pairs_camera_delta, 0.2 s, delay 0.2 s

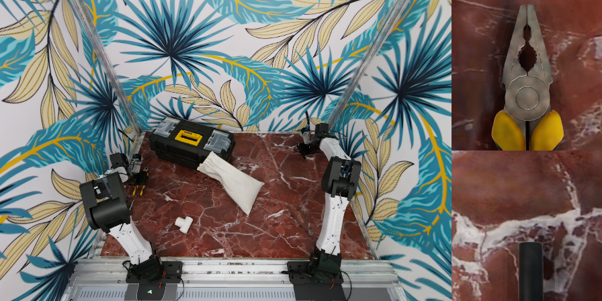R 429 5 1091, -12 19 97, 98 -12 15, 12. L -416 141 964, 3 18 98, 100 0 -3, 43. Camera 868, 2 -63 -78

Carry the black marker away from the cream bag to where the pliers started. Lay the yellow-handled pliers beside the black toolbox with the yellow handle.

R: position x=+3 y=+3 z=+11 rotation rx=+0.4 ry=+1.5 rz=+0.1 grip=-12 | L: position x=-7 y=-1 z=+12 rotation rx=+0.1 ry=-2.5 rz=+0.8 grip=-43
